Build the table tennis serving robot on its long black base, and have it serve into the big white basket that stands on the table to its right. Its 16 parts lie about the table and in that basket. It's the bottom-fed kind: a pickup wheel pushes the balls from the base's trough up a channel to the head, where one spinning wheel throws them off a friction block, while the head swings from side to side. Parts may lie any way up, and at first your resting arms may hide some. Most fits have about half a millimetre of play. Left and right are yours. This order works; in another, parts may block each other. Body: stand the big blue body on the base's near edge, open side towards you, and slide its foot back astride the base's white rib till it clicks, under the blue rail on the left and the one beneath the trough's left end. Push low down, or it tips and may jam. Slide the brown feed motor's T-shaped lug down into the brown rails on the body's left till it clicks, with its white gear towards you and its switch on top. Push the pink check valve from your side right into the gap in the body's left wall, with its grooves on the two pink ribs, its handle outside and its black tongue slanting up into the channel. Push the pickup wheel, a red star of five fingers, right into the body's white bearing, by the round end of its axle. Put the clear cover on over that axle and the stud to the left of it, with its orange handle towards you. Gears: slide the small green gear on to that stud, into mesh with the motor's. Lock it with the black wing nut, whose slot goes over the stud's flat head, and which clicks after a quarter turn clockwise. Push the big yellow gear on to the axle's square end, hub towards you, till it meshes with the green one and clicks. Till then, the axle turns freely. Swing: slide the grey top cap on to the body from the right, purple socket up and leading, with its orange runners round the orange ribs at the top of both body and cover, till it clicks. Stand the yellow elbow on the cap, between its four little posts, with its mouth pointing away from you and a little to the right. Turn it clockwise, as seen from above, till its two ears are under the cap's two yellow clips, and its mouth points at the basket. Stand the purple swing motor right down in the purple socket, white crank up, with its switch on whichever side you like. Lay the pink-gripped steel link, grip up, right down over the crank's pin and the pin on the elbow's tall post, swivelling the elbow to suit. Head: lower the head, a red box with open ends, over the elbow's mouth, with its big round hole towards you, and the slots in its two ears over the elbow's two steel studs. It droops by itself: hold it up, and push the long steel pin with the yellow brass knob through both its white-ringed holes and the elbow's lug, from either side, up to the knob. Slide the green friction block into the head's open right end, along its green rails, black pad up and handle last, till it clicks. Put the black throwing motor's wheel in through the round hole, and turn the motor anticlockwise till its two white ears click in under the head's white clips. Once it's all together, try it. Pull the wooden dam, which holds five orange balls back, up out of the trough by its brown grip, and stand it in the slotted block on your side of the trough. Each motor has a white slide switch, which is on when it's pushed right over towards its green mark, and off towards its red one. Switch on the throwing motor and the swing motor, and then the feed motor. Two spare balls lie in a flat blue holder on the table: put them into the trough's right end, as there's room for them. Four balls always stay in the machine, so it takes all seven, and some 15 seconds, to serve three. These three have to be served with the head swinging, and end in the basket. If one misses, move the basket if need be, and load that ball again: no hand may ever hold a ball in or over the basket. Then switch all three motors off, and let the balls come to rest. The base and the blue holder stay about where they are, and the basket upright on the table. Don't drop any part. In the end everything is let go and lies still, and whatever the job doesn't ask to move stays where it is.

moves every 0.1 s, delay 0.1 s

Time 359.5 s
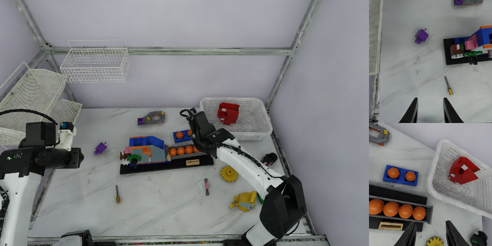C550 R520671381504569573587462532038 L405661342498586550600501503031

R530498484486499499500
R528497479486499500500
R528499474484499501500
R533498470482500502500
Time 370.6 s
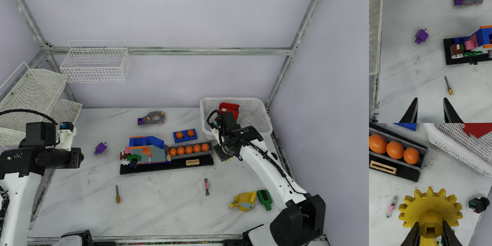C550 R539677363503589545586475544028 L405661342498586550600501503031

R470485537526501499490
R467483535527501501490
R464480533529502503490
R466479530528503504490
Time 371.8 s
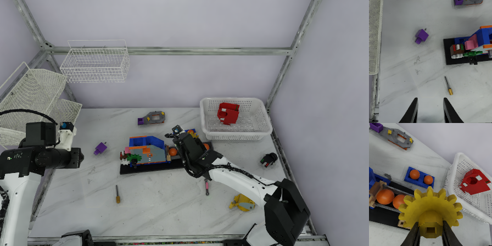C550 R502677373493553585581453536028 L405661342498586550600501503031

R467464497526507519490
R468464491525506521490
R471463487524507524490
R475463485523507524490
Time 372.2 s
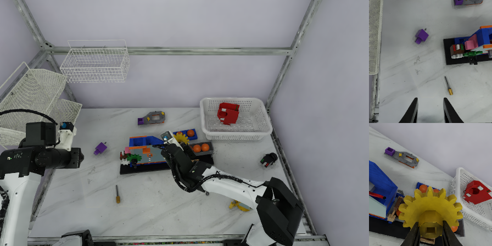C550 R491675368488539591584455530028 L405661342498586550600501503031

R476464480522507527490
R479465476521508528490
R484466476518507528490
R486468473517507530490
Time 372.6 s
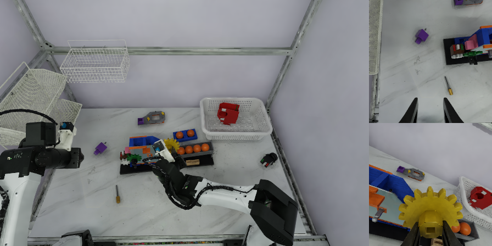C550 R480672358482522596589463525028 L405661342498586550600501503031

R490470470515508532490
R492474470513507531490
R489486475511507529490
R488497482509507528490
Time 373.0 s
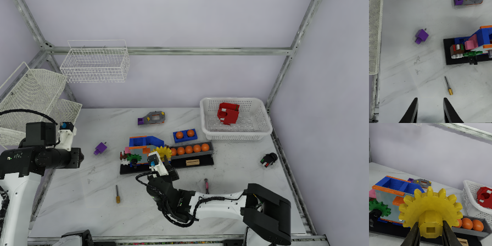C550 R474670348480509598595476522028 L405661342498586550600501503031

R485507486507507526490
R486513491505506523490
R488514496505505521490
R488514500504505520490
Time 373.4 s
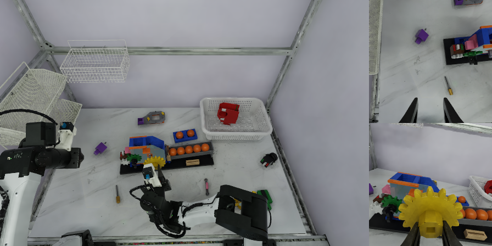C550 R468682345482505598597482519028 L405661342498586550600501503031

R491503500504504519490
R490502500504503519490
R488502501504503520490
R487509502504503519490
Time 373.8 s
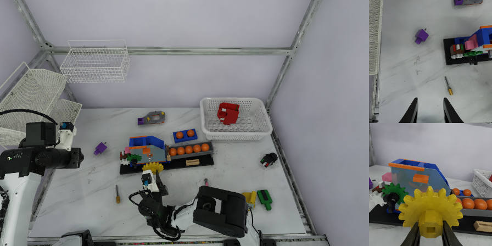C550 R465692345483503598597485518028 L405661342498586550600501503031

R490507501503503517490
R493499507503503516490
R494490512503502517490
R495487516503502517490
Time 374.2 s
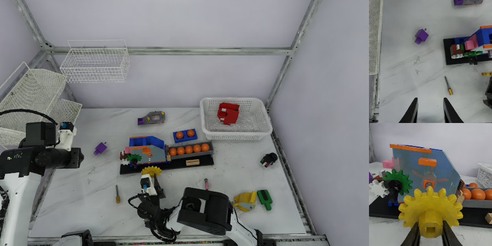C550 R462700346483502598598486517028 L405661342498586550600501503031

R496489516503502515490
R496490514503502514490
R494488511503501513490
R494487509503500513490
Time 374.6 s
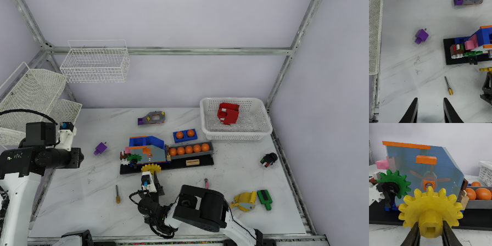C550 R462702350484502599598488516028 L405661342498586550600501503031

R495486509503500512490
R496487509503501512490
R496487509503501512490
R496486507503501511490
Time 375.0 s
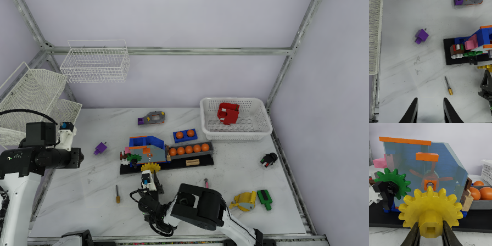C550 R462704352484501599598490516028 L405661342498586550600501503031

R497484504503501511490
R497482503503500511490
R497482502503500511490
R497482502503501511490
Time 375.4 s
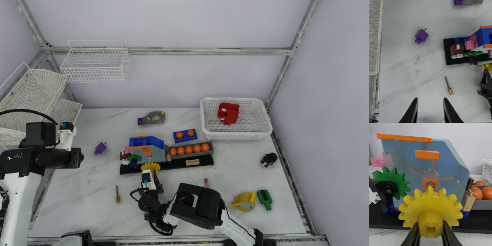C550 R461704353484501599598490516028 L405661342498586550600501503031

R498482502503501511490
R498483502503501511490
R498483502502501511490
R498483502502501510490
R498483502502501510490
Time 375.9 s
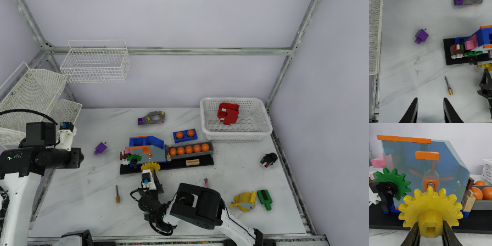C550 R461704353484501599598491516028 L405661342498586550600501503031

R498483502502501510490
R498483502502501510490
R498483502502501510490
R498483502502501510490
R499485502502501509490
R499487501502501507490
R500489501502501505490
